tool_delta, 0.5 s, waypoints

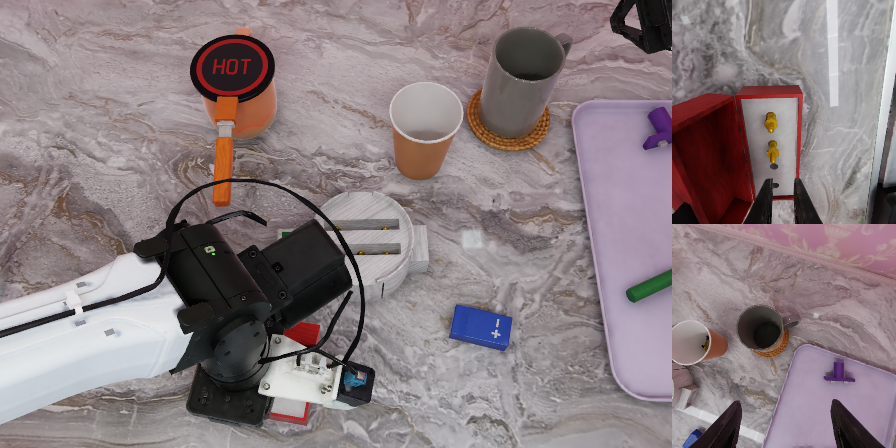R 275 463 441, -17 84 52, 95 -1 32, 64. L -97 649 152, -1 100 -2, -20 -2 -98, 15. Camera 723, -2 89 45, 100 2 0

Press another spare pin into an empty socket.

R500500500500500500501 L501494524503498498501
